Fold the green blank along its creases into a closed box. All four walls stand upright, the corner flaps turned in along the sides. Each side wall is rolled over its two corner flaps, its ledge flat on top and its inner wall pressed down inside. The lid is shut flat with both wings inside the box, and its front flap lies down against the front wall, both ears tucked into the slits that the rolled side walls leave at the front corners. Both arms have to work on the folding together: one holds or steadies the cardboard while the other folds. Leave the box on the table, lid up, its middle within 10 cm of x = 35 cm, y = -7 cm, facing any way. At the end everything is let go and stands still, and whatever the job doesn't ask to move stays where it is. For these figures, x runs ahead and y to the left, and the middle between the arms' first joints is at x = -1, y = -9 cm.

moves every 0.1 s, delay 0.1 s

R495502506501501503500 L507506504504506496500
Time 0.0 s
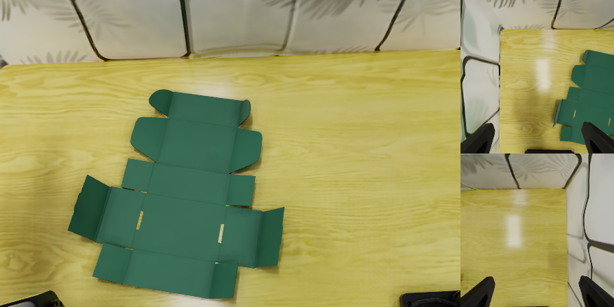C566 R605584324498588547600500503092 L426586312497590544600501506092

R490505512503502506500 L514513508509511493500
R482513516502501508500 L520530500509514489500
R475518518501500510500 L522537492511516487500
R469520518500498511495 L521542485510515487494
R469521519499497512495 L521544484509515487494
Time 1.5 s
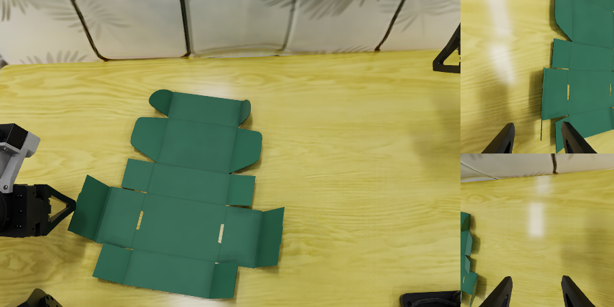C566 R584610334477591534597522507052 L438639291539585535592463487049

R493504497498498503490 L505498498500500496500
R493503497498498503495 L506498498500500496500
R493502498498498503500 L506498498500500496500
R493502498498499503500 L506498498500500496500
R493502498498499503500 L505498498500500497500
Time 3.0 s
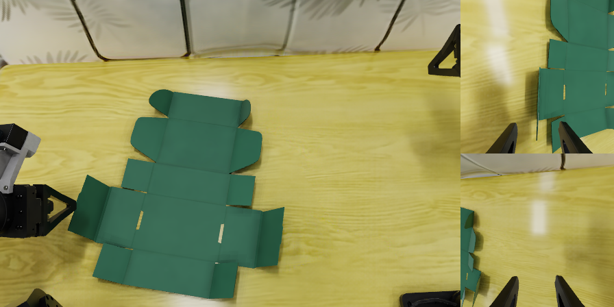C566 R582611334474591532597524508041 L439639291541584535591461487045

hold
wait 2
L497503508503498501500
L494507516505496503500
L496512521506495503500
L498515526507496504500
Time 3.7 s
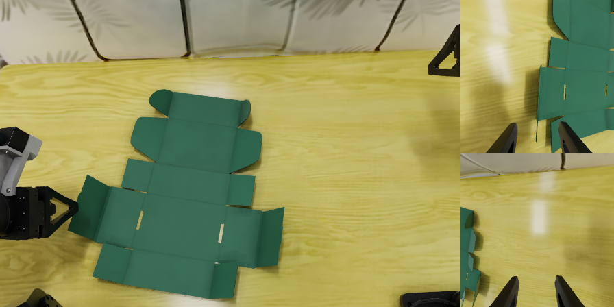C566 R582611334474591532597524508041 L440640290541584535591460489045

L501517524506498503500
L503519522505499503500
L503518516503499502492
L504516511501501502492
L501510507501501502491
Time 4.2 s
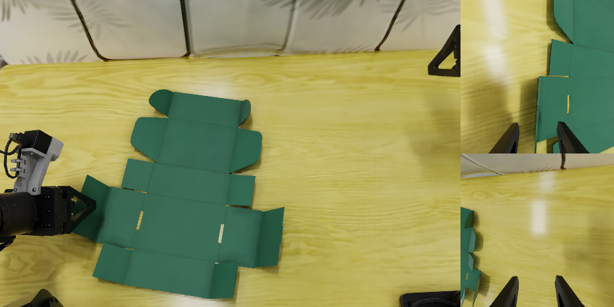C566 R582611333474591532597524508041 L444648293543583536590459488039

L499506504500502502495
L497504504500501502495
L496503505
L496503505
L496502505501501503500
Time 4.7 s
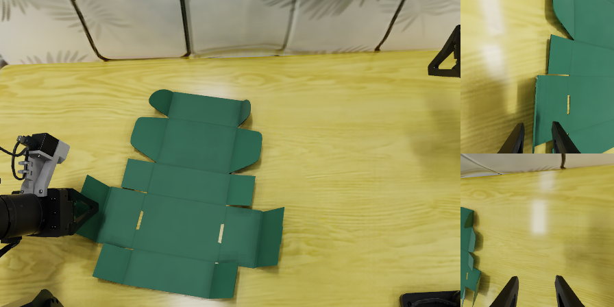C566 R582611333474591532597524508041 L445649293544583534590458488030

L496502506502501503500
L496502506502501503500
L496502505502501503491
L496501504501501503491
L497500504
L498500503
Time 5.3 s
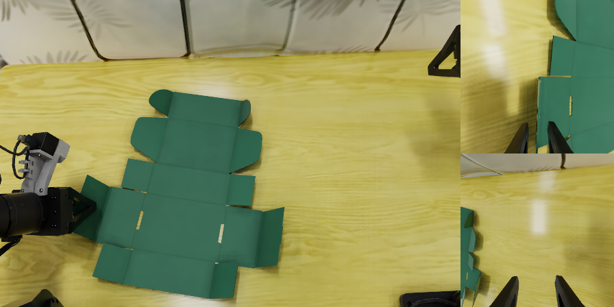C566 R582611333474591532597524508041 L445650293543584534590459488022

L498499502
L498498502
L496498505501497501487
L493498509502494501487
R499499503501501501500 L496497518502489501485
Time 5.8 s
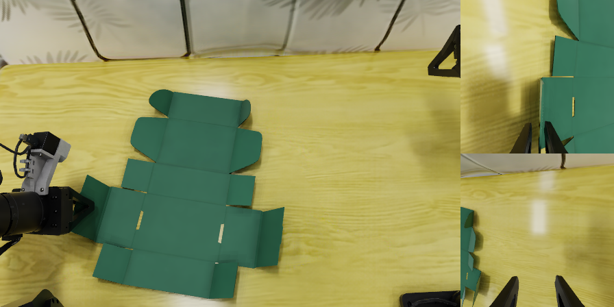C566 R582611333474591532597524508041 L444650294542584534591461487012

R498498505502502502500 L499496526502485500491
R490500511501503505500 L509495534502484499500
R483503518501504508500 L515494539503483498500
R472509526500503511500 L521494540503485498500
R465515533500502513500 L522494540503485498498
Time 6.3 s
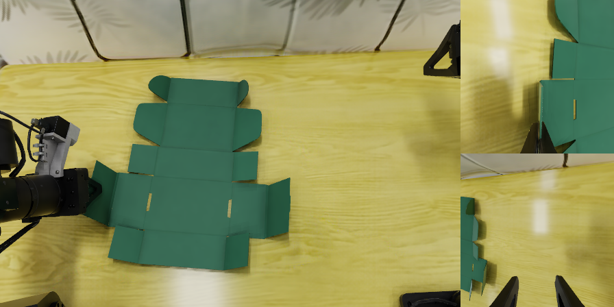C566 R580612334473591531596527506041 L449650302537584539592462494002

R461517535499501513500 L522493540503486498498
R460516535500501514500 L522491542504487498498
R460514535500501514500 L522491542504487498498
R459511537500501514500 L522491541504488498498
R460511537500501513500 L523491541503488498498
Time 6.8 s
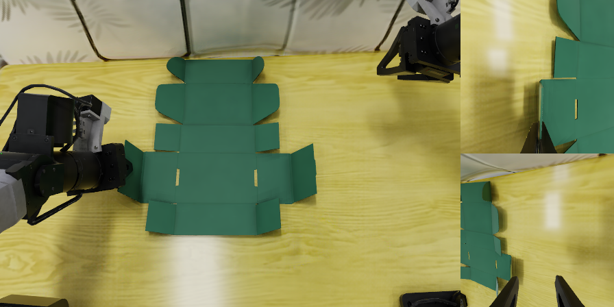C566 R567623341463590522593538503041 L461651312535585540592462500002

R460510538500500513500 L523491541503488498498
R467508532501500510500 L525491540503489498498
R473506528501500508500 L525492539503490499498
R484501520502499505505 L522493533503493499498
R491497515503499503505 L519495527502495499498
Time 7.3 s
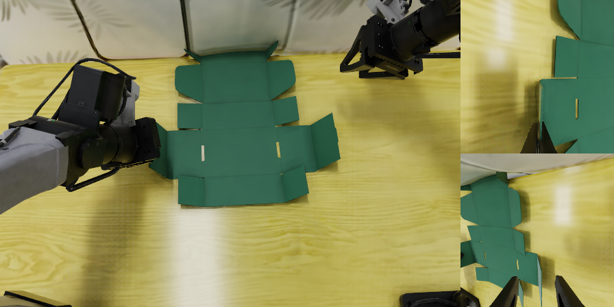C566 R556632348456588516590545501042 L472652323533585541592462505002

R495495513504499503500 L512494518502497499498
R495494513504499503500 L508495511502499499498
R495494512504499503500 L504494509
R495494512504500503500 L502494508
R495494513504500503500 L502494508502498499498
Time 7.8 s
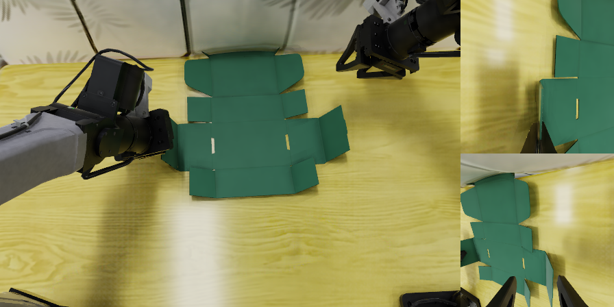C566 R556632349456588516589545501045 L475652326532586540593463505002

R495494513504499503500 L502494508502498499498
R495495512503499503500 L503494508502498498498
R496497508502500502500 L502494508502498498498
R498500504 L502494508
L502495507
L502497505
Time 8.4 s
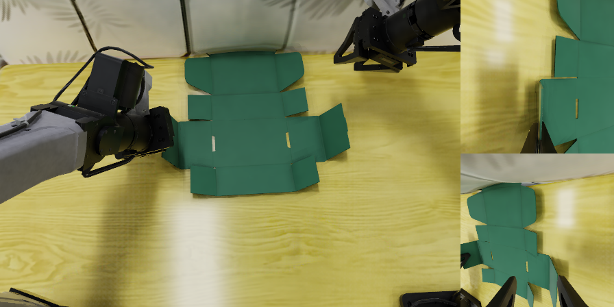C566 R554631352454587519588547502045 L476651327533585541592462505002

L501499503
L500499502
hold
hold
hold
